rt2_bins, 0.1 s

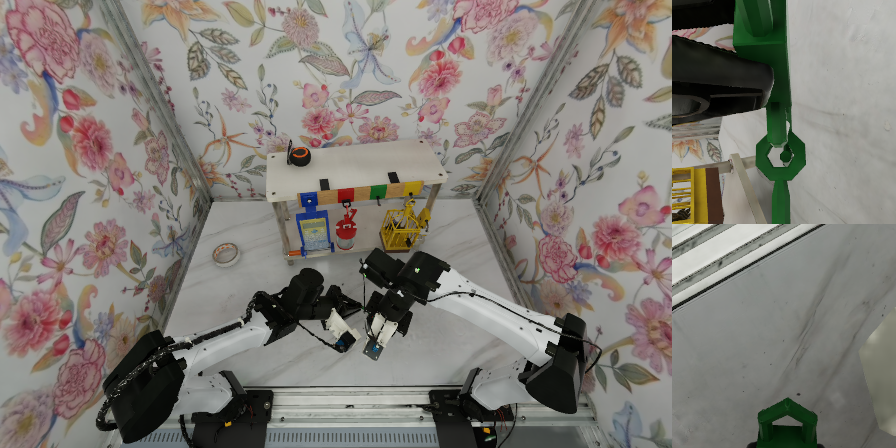R 132 -56 180, -15 29 -95, 49 85 18, 22. L 203 -17 155, 21 -85 -48, -33 40 -86, 7. Camera -110 31 878, 64 1 -77, 0 -100 -1

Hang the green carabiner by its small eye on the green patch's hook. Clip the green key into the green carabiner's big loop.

0 128 128 128 128 128 128 255 129 128 127 128 128 128 255
